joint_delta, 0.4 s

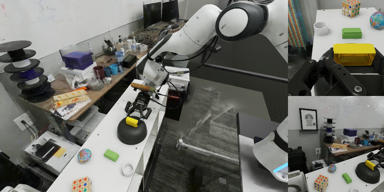R joints -21 54 8 -94 61 106 35, 606 88 89, -1 93 -37, 100 0 -2, 64. Camera 356 477 633, 33 -70 -63, -90 -43 0

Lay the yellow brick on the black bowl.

R502514500521497501496487
